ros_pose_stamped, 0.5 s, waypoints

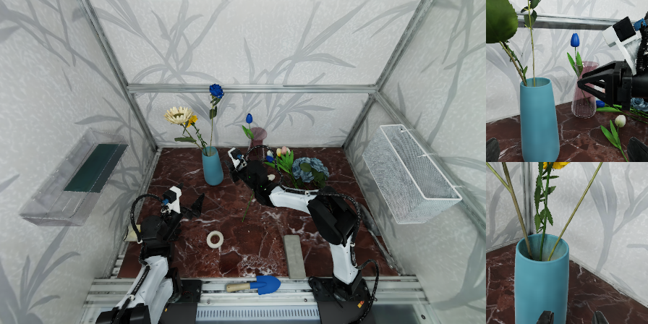R 455 105 222, 78 62 -11, 63 -77 12, 26. L 290 243 240, 88 -46 11, -46 -89 0, 95. Camera -104 56 882, 64 -1 -77, -1 -100 0
right_pose: {position: {x: 0.4554, y: 0.1049, z: 0.2217}, orientation: {x: -0.687, y: -0.286, z: -0.643, w: 0.181}}
right_gripper: {position: 0.0259}
left_pose: {position: {x: 0.2895, y: 0.2427, z: 0.2403}, orientation: {x: 0.650, y: -0.158, z: 0.722, w: 0.176}}
left_gripper: {position: 0.0946}

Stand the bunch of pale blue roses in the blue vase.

right_pose: {position: {x: 0.4486, y: 0.0243, z: 0.2001}, orientation: {x: -0.743, y: -0.264, z: -0.594, w: 0.160}}
right_gripper: {position: 0.0336}
left_pose: {position: {x: 0.2896, y: 0.2426, z: 0.2402}, orientation: {x: 0.650, y: -0.157, z: 0.722, w: 0.177}}
